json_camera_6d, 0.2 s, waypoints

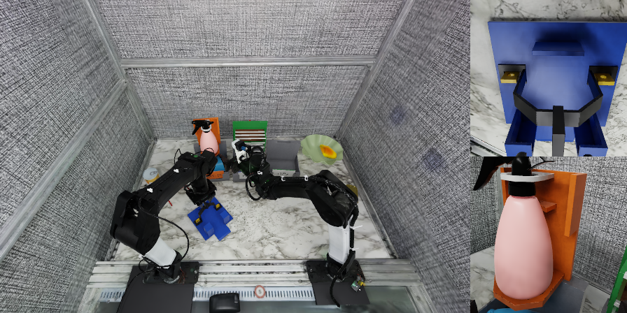R -22 -25 851, -62 -60 50, 78 -51 35, 92. L -124 190 803, 5 70 71, 77 -48 42, 36. Camera 856, -2 -66 -75
{"right": {"position": [-0.022, -0.025, 0.851], "rotation": [-0.047, -0.613, -0.789, 0.783, -0.513, 0.352], "gripper": 0.092}, "left": {"position": [-0.124, 0.190, 0.803], "rotation": [-0.630, -0.527, 0.570, 0.775, -0.476, 0.417], "gripper": 0.036}}

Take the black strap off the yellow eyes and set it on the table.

{"right": {"position": [-0.022, -0.025, 0.851], "rotation": [-0.048, -0.613, -0.789, 0.783, -0.513, 0.351], "gripper": 0.093}, "left": {"position": [-0.120, 0.188, 0.794], "rotation": [-0.642, -0.542, 0.542, 0.765, -0.501, 0.405], "gripper": 0.036}}
